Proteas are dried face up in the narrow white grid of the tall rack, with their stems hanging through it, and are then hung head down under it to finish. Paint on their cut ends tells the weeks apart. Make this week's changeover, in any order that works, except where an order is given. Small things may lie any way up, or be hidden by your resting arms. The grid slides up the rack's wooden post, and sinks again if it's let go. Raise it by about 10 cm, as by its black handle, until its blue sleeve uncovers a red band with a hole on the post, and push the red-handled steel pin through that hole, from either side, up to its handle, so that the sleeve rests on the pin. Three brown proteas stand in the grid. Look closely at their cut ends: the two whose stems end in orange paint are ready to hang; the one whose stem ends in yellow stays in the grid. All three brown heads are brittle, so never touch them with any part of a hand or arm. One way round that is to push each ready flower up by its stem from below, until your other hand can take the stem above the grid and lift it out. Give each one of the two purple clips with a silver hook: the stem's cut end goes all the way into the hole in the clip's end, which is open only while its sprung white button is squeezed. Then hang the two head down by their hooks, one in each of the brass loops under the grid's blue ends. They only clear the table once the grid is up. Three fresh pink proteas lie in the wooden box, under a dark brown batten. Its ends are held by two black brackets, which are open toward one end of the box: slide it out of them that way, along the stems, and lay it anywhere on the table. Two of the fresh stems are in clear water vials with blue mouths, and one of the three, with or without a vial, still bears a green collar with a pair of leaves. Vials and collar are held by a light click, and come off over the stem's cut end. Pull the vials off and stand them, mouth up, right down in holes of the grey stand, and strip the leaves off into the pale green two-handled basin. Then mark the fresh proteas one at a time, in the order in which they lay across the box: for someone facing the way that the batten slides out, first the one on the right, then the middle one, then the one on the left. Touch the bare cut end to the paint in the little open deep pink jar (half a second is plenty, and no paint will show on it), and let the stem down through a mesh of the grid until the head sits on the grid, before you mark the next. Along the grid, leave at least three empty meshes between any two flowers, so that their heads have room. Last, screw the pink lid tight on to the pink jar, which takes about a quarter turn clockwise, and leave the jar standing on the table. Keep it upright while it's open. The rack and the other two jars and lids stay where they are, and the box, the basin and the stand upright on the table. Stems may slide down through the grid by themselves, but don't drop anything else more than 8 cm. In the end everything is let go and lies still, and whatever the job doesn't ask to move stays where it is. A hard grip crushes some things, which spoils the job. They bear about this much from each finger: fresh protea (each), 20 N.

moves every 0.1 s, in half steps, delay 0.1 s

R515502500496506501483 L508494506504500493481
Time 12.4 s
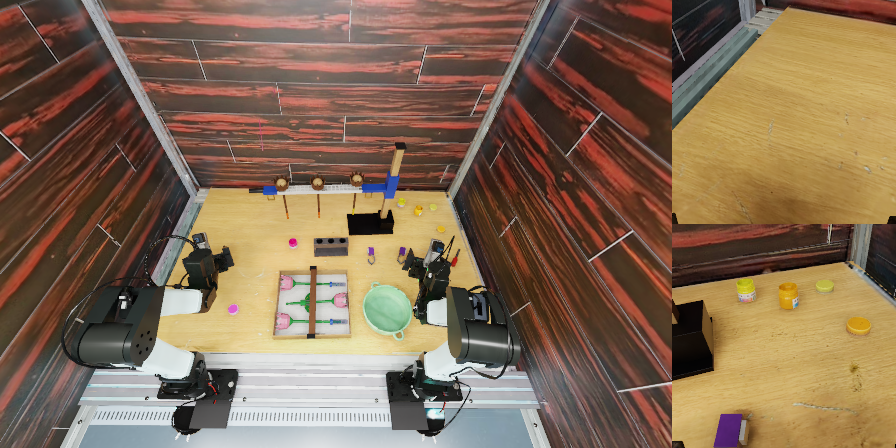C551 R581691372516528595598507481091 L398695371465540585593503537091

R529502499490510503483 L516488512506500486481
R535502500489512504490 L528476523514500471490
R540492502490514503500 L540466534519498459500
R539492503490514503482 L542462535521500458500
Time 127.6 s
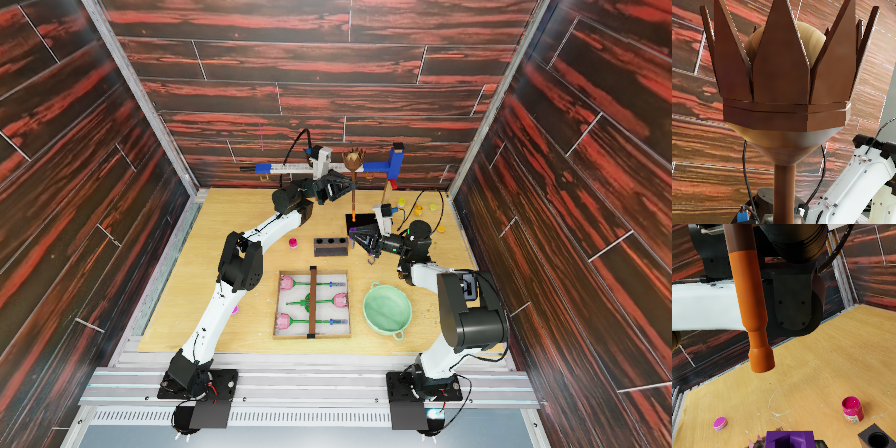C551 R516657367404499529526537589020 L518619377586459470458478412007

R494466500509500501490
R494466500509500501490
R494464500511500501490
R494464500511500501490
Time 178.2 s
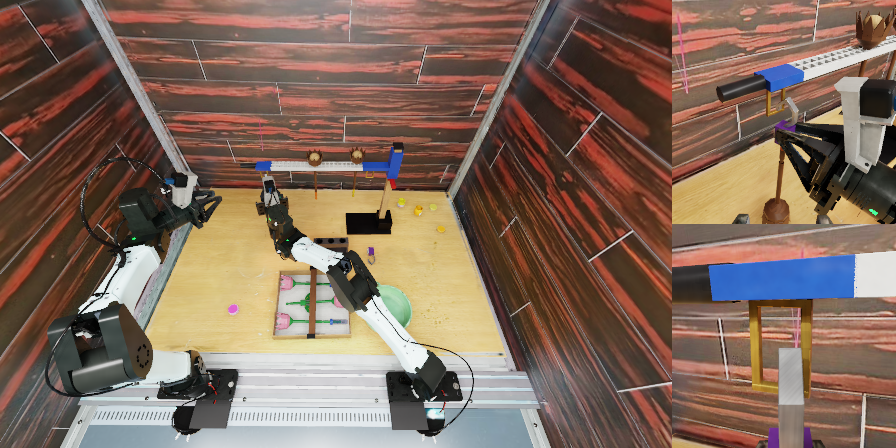C551 R446658417468481593594503533017 L420638383559514579580500440029

R499530502493500492490
R497530503493502492490
R499530502493502490490
R499530502493502490490
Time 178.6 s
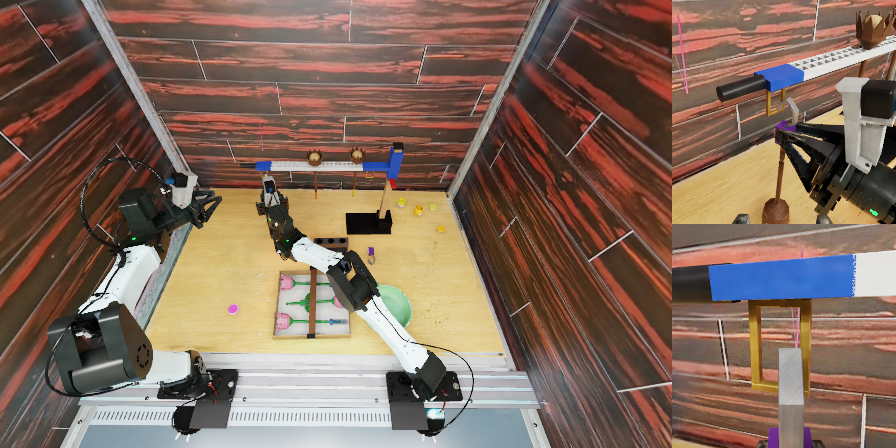C551 R446658417468480593594503533017 L420638383559514579580500440029

R497530503493500490490
R497530503493500490490
R497530503493502492490
R499530502493502492490
R499530502493502492490
R497530503493500492490
R497530503493500492490
R497530503493502492490
R499530502493502492490
R496522499493500492490
R490514495493500492490
R490506495493500492490
R489498493493500492490
R489492491493500490490
R489484491493500492490
R491486490493500492490
R491486492494500494490
R493486492496500495490
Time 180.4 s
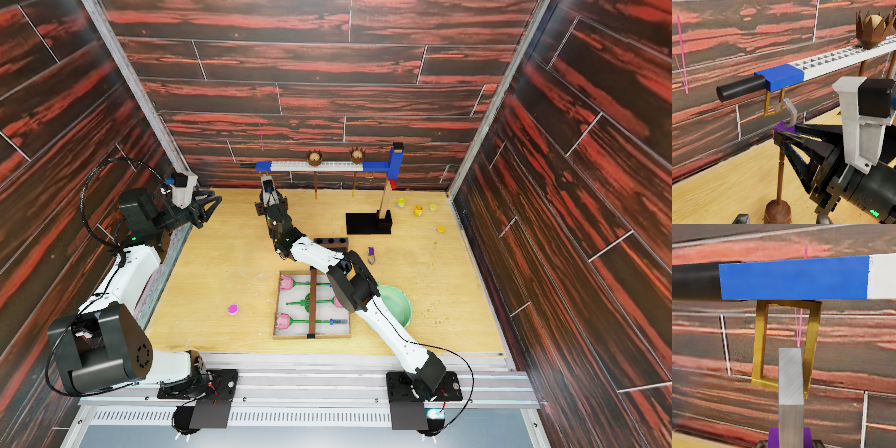C551 R445658416467483593594502534017 L420638383559514579580500440029

R496486495
R499484496
R496484495
R498484494
R498484494
R499484496
R496484495
R498484494
R498484494
R498484494
R496484495
R498484494
R499486496
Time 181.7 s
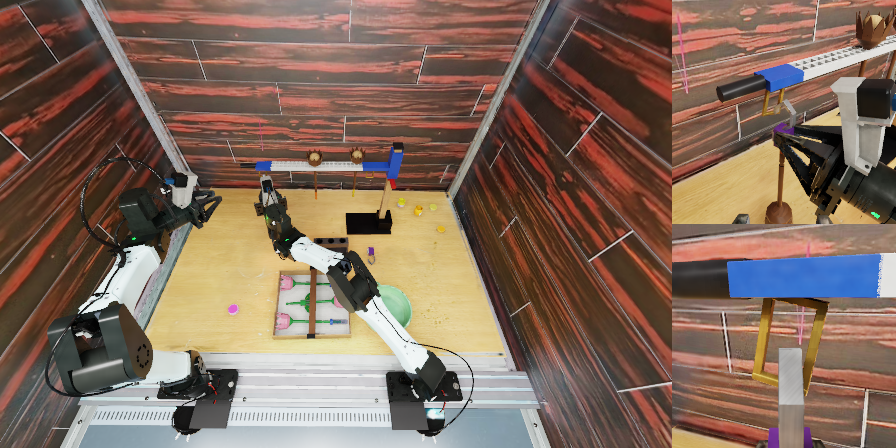C551 R445658416468484593594501533017 L420638383559514579580500440029

R499484496
R499486496
R499486496
R499484496
R499486496
R499486496
R499486496
R499486496
R499486496
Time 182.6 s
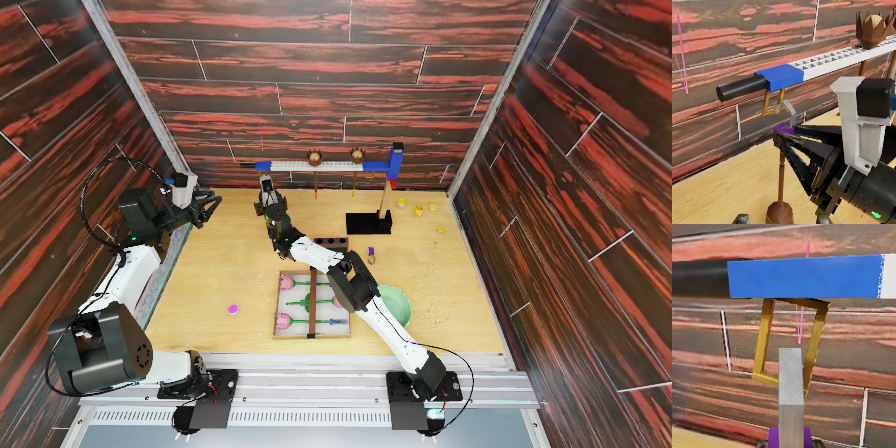C551 R445658416468484593594501533017 L420638383559514579580500440029

R499486496
R499486496
R499486496
R499486496
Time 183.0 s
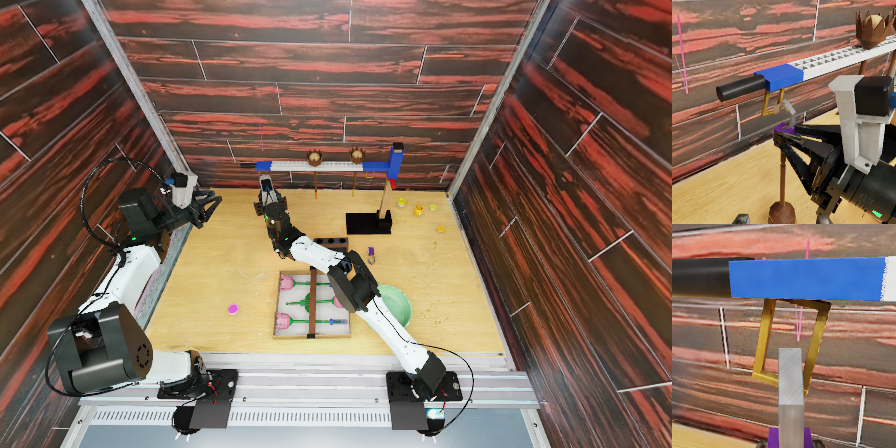C551 R445658416468486594595500532017 L420638383559514579580500440029

R499482496
R498476494
R499476496
R501476498
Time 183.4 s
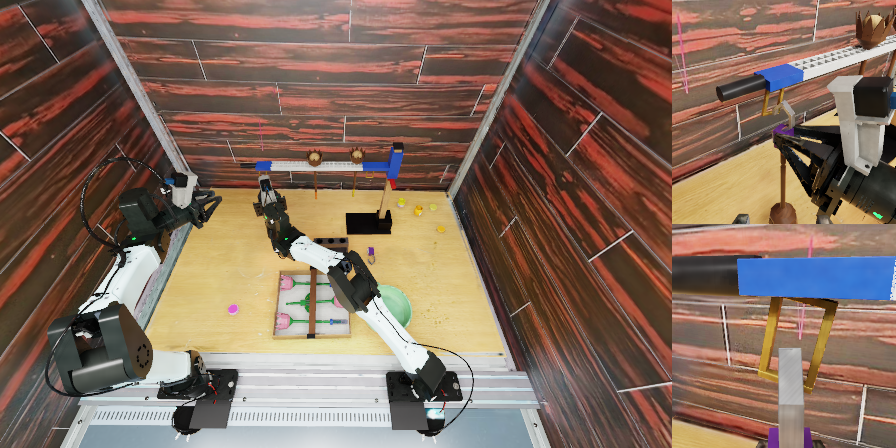C551 R444659415467489594594498533017 L420638383559514579580500440029

R507474502506502506490
R512468507509502510490
R515466508510502514490
R514464506510502514490
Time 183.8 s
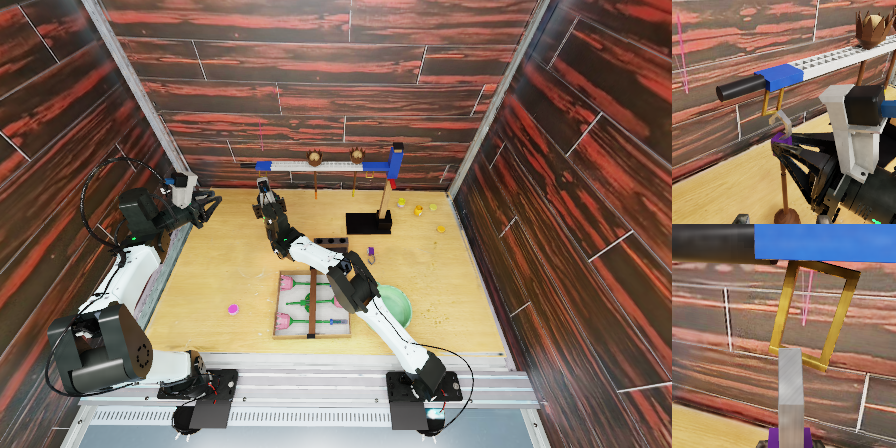C551 R443661415467491594594496533017 L420638383559514579580500440029

R514464506510502514490
R512464505510502514490
R512464505510502514490
R512464505510502514490
R512464505510502514490
R512464505510502514490
R509464503510502514490
R509466501510502512490
R507472502507500510490
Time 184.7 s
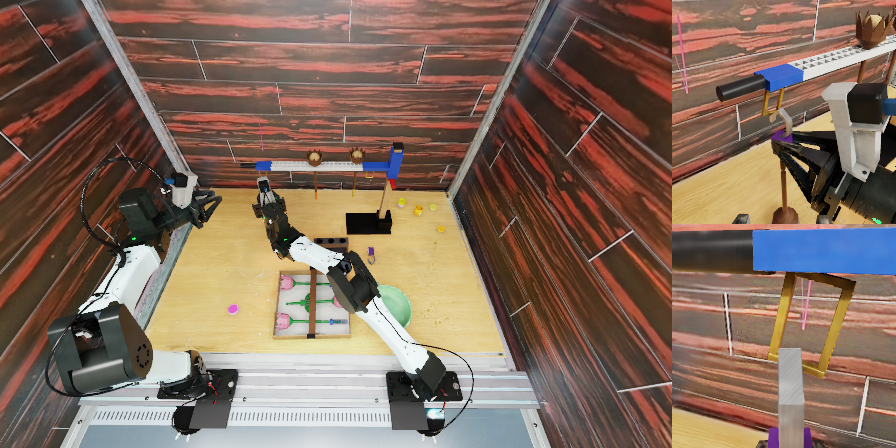C551 R443659415467489594594498533017 L420638383559514579580500440029

R507476502507500508490
R507478502507500508490
R507478502507502508490
R507480502506502506490
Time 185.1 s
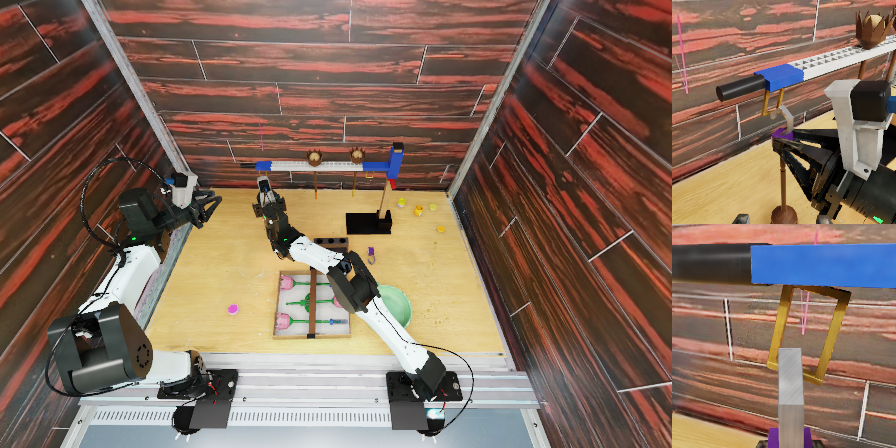C551 R443659415467488594594498533017 L420638383559514579580500440029

R507482504504502507490
R505482503504500507490
R505482503504500507490
R505482503504500507490
R507482502504500507490
R507482504504502507490
R507482504504502507490
R507482502504502507490
R505482503504500507490
R505482503504500507490
R505482503504500507490
R507476504507502508490
R512468505507502510490
R510470505507502510490
R510474505507502508490
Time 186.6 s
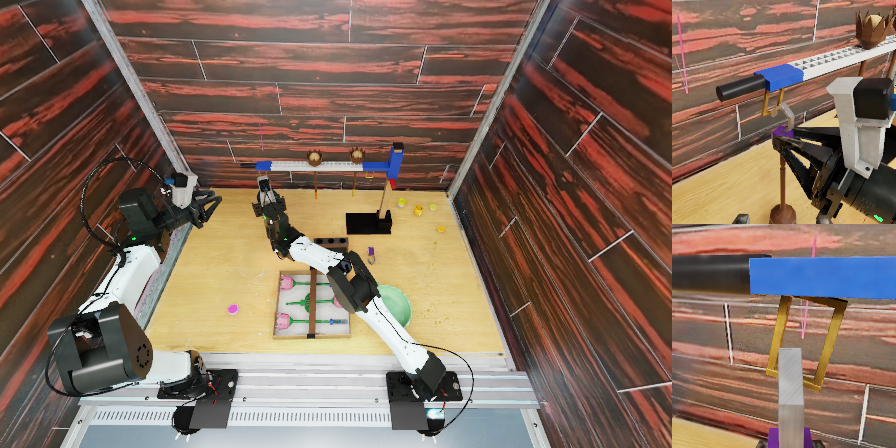C551 R444658415467487594594499533017 L420638383559514579580500440029

R505480503504500507490
R500488500
R497494497501500502490
R498494499
R498494499
R500494500
R500494500
R500494500
R500494500
R500494500
R500494500
R500494500
R500496500
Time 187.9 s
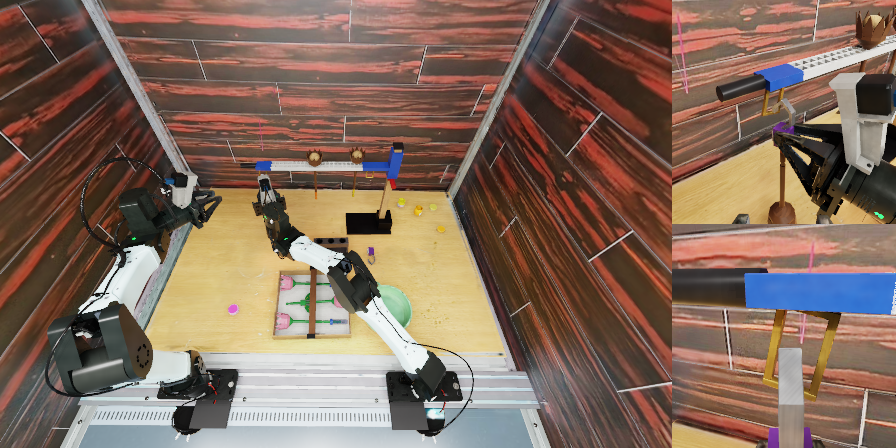C551 R444656415467486593594500533017 L420638383559514579580500440029

hold
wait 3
R504502505
R507502510
R508502512
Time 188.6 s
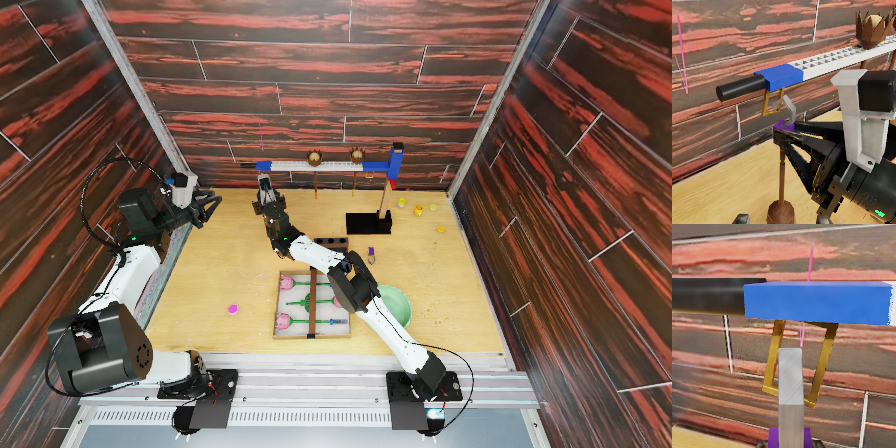C551 R444655415468485593594500533017 L420638383559514579580500440029

R506506513
R509512516
R508516519
R505522517
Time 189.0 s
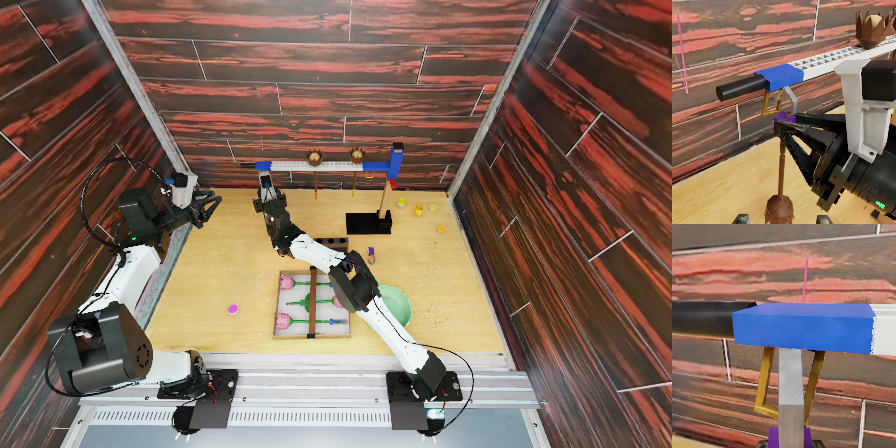C551 R445653416469484594595501532017 L420638383559514579580500440029

R502522514
R499520511
R501520510
R500522508
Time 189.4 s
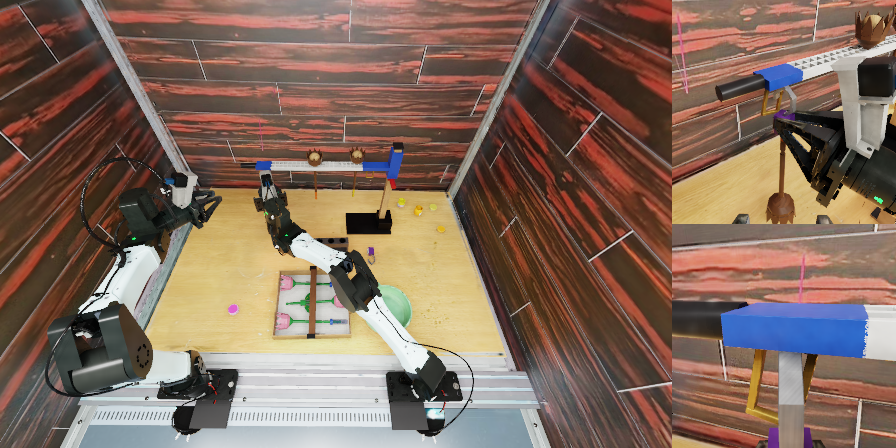C551 R445653417469485594595501532017 L420638383559514579580500440029

R500520508
R500520508
R500520508
R500520508
R500522508
R500520508
R500520508
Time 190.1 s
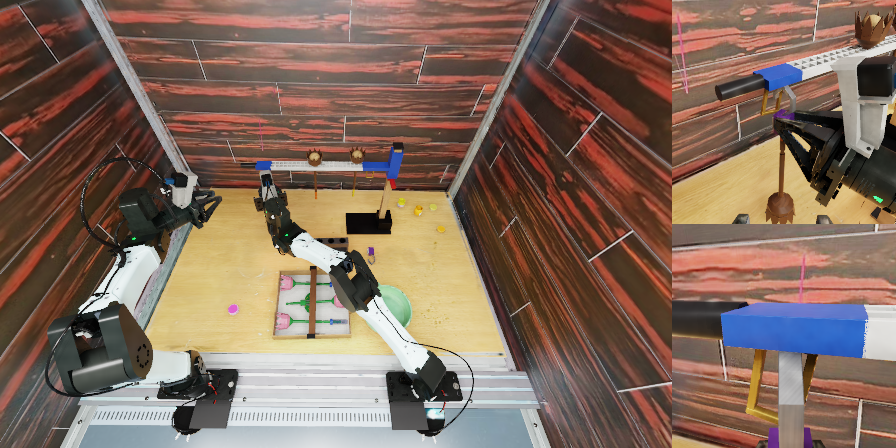C551 R445653417468485594595501532017 L420638383559514579580500440029

R500520506
R500520506
R500520506
R500520506
R500520506
R500520506
R500520506
R500520506
R499520504
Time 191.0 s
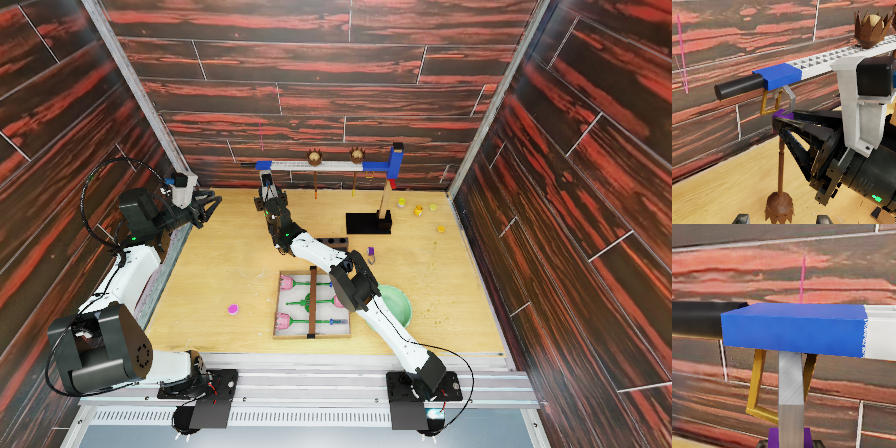C551 R445653418468484593595501532017 L420638383559514579580500440029

R499520504
R499520504
R499520504
R499520504
R499520504
R497520503
R491520499
R493516498
R494506495
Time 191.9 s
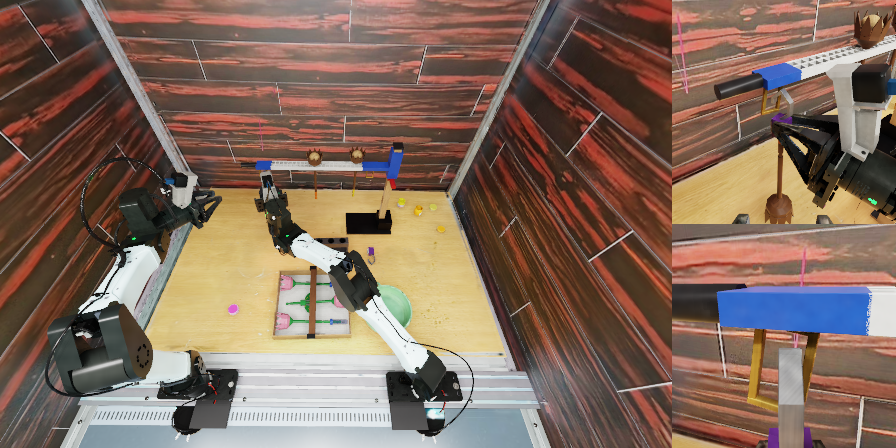C551 R445656418468485594595500533017 L420638383559514579580500440029

R494498495
R494496494
R496496493
R496498493
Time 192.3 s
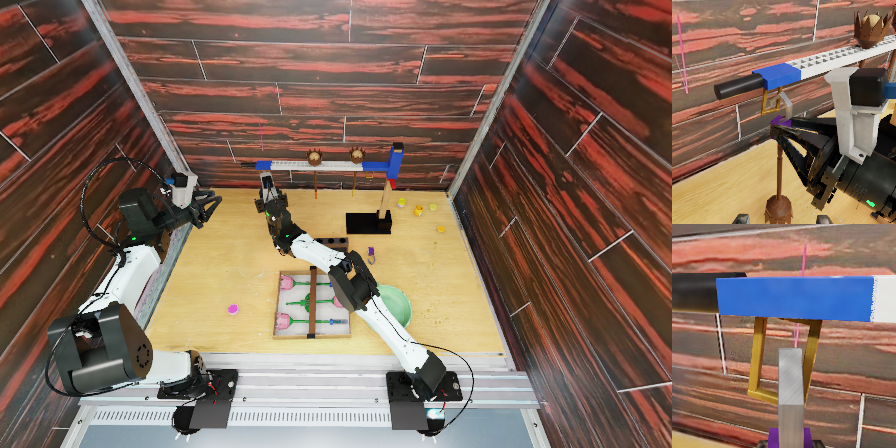C551 R445656418468485594595501533017 L420638383559514579580500440029

R496498493
R494498494
R496498493
R496498495
R496498495
R496498495
R496498495
R496498495
R496500495
R496498495
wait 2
R495498497500498500490
R493498496502494499490
R493498496
R493498496
R494500500
R495500504
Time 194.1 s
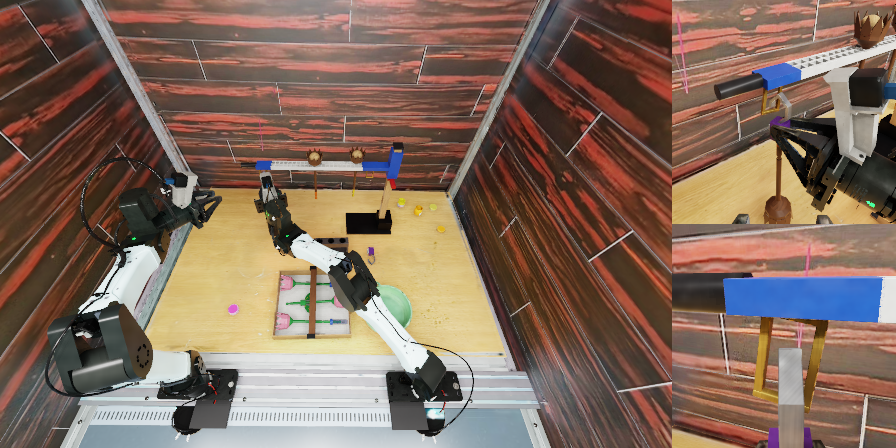C551 R444656418467485593594500534017 L420638383559514579580500440029

R495502510
R491504513
R490514516
R493524517
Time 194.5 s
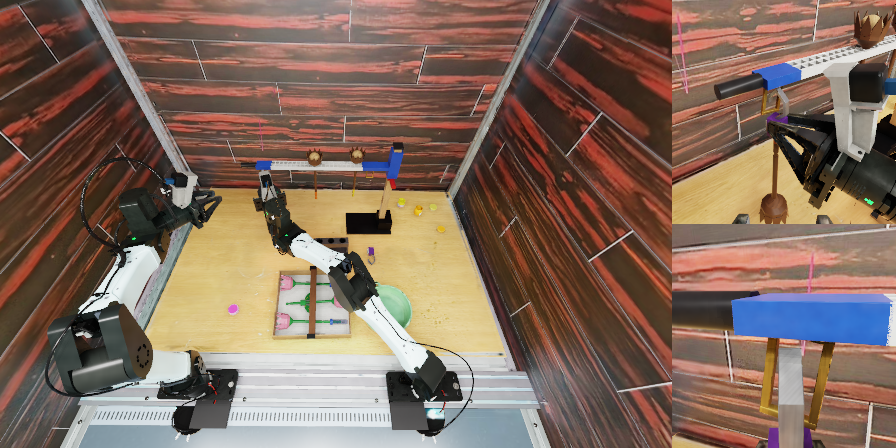C551 R443654419466483592594501535017 L420638383559514579580500440029

R496532516
R497534511
R499526509
R497520505
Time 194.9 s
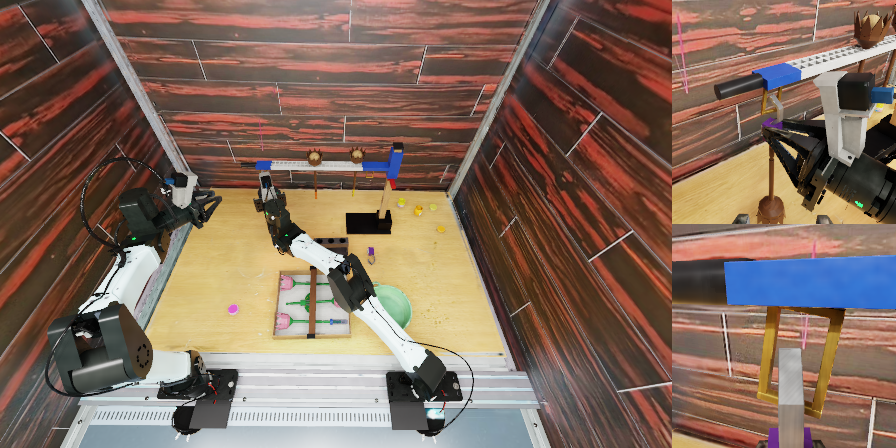C551 R443659420466484593594500535017 L420638383559514579580500440029

R497518505
R499514504
R499510504
R499506504
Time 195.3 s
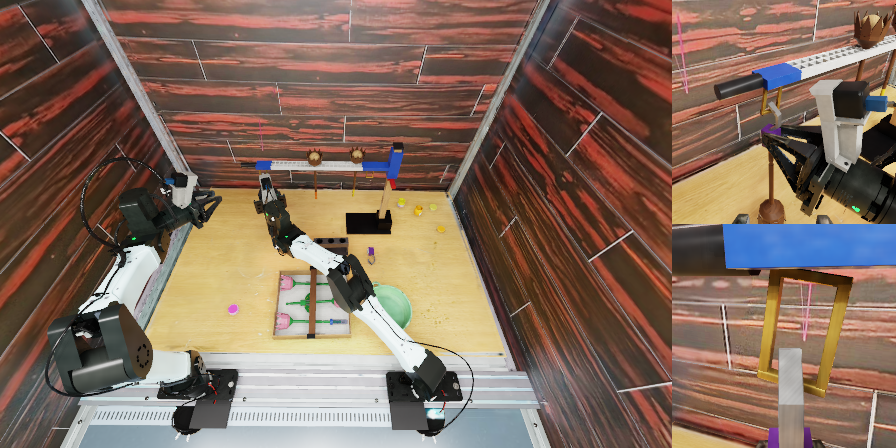C551 R443660420466485593594500535017 L420638383559514579580500440029

R501504504
R501504504
R501504504
R501504504
R501506504
R501506504
R501506504
R501506504
R501506504
R501504502
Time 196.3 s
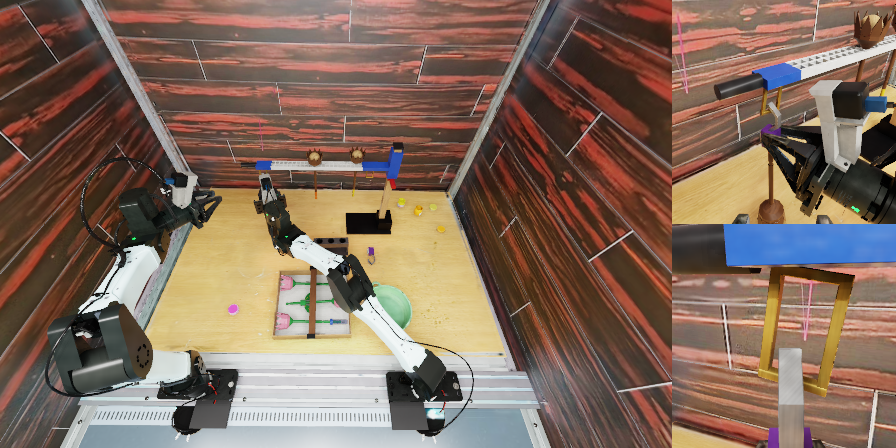C551 R443660421465485593594500535017 L420638383559514579580500440029

R501504502
hold
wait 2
R498500492
R496500487
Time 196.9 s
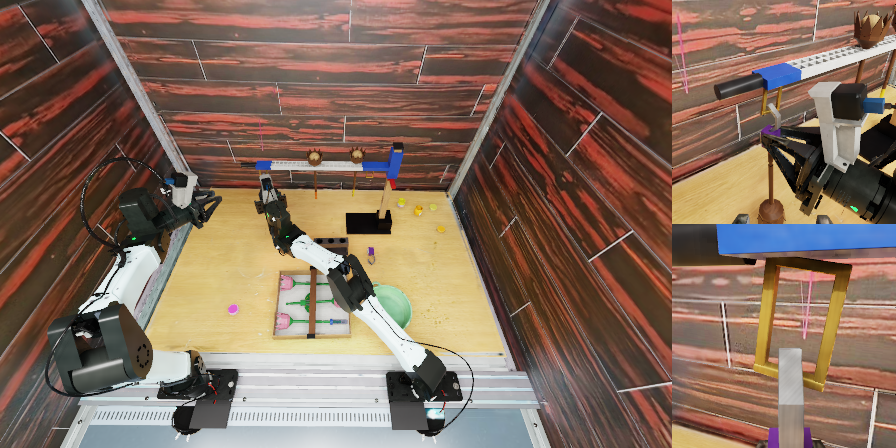C551 R443661421465485592594500535017 L420638383559514579580500440029

R495502485
R496500480
R497500478494500495490
R494500479494500494490
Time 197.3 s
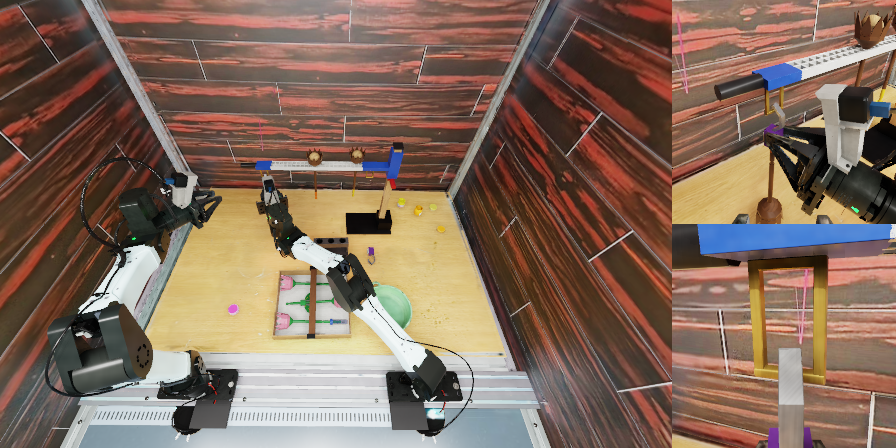C551 R444661420466481592594502535017 L420638383559514579580500440029

R493500477494500494490
R490500474494500494490
R490500474494500494490
R487500477494500494490
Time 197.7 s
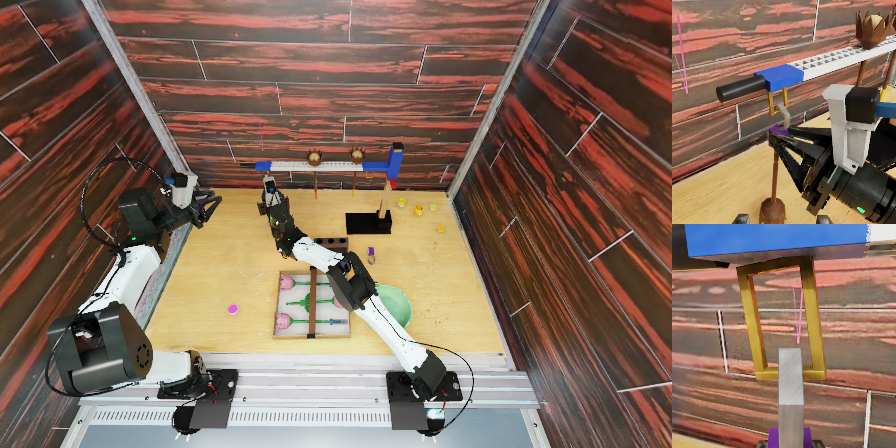C551 R445661419466481592594502535017 L420638383559514579580500440029

R485500479494498494490
R485500479493498492490
R486500481493498492490
R486500481493500492490
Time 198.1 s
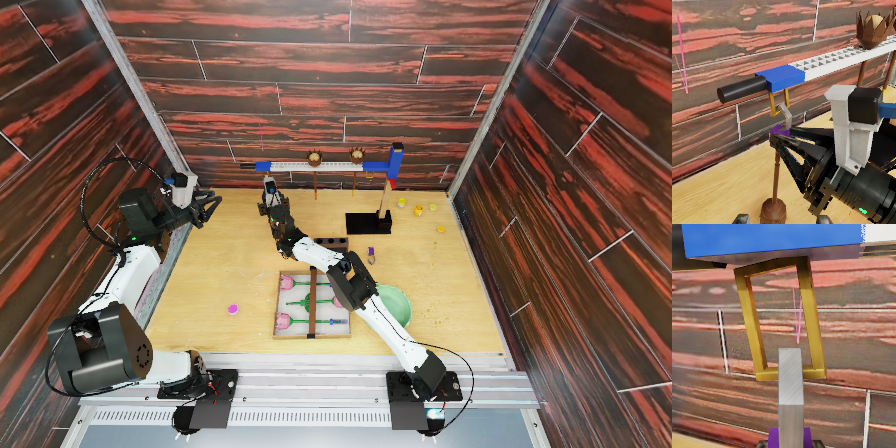C551 R445661419466481592594502535017 L420638383559514579580500440029

R484502482494500494490
R484502482494500494490
R484500482494500494490
R484500482494500494490
R484500482493498492490
R484500482493498492490
R484500482493498492490
R484500482494500494490
R484500482494500494490
R487500483494500494490
R487500485494500494490
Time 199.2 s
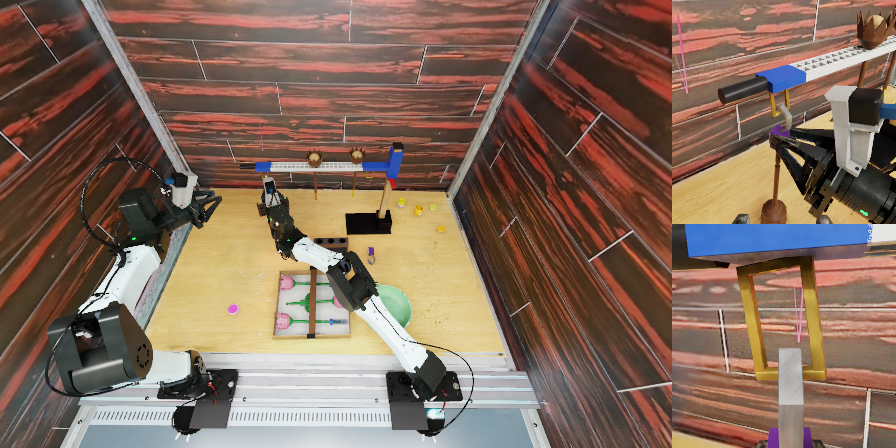C551 R445661418466481592594502535017 L420638383559514579580500440029

R490500488494500494490
R490500488494500494490
R490500488494498494490
R490500488494498494490
R490500488494500494490
R490500488494500494490
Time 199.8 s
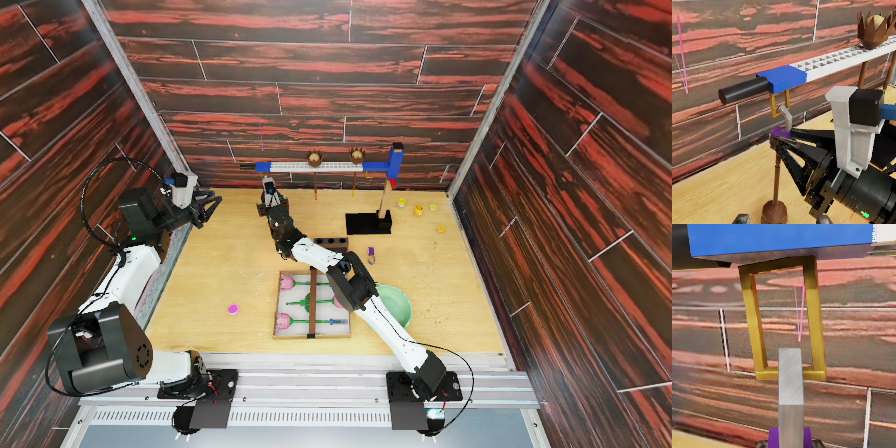C551 R445661418466481592594502535017 L420638383559514579580500440029

R488500489494498494490
R488500489494498494490
R491500490494500494514 L516498504501500498500
R491500490494500494500 L530494510505500496500
R491500492494500494523 L547492517509496495500
R496494495497500497512 L560490524510494493500
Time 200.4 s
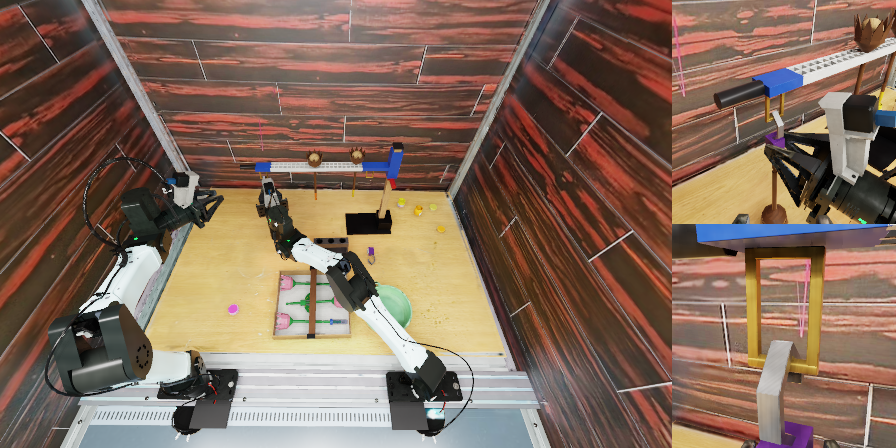C551 R444662418465484592594501535035 L423638383560512579579500439029

R501490498498500499506 L549488525510490493500
R504486499 L532486524508488493500
R504488486 L525488526508486493500
R506492473 L530490529508486493500
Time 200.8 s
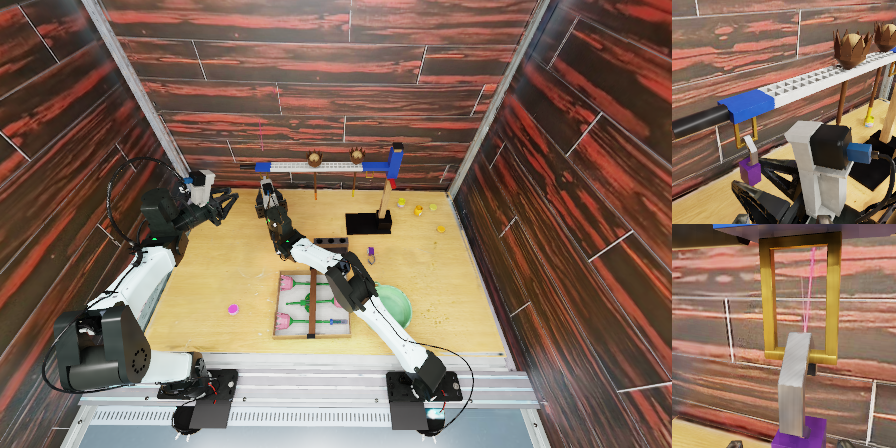C551 R444664418465485592594500535040 L432636386560507579580501439029

R517488447 L533494526508488493500
R525466423506500505500 L528494525506488494500
R523440432510500512500 L514494519505488494500
R527422437515500516489 L517492520506488494500
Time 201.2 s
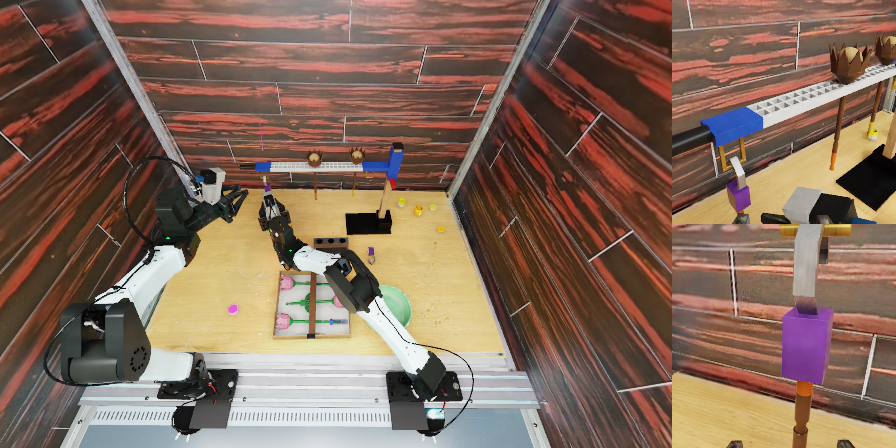C551 R445673408462493592593496538040 L439636388559504581581501441029

R535428443515502516489 L523492520506490494500
R547450461512502511493 L532492522508490493500
R546454480510500512500 L536492522508490491500
R549452496512496511500 L532488522508490493500
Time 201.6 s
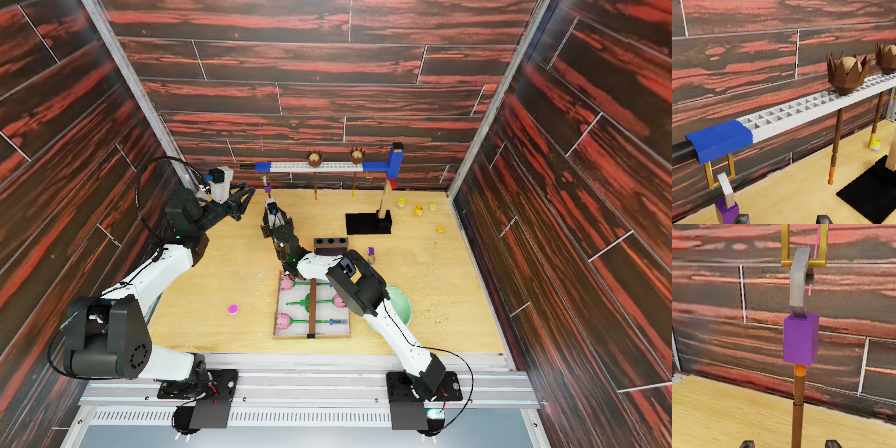C551 R450671402461489592592498539030 L444635390558501582582501442029

R551454503512492511500 L525486522508490493500
R552454507512492511500 L528482525510488493500
R547452509512490511500 L535478527512488490500
R543454504512488511500 L537472524514488490500
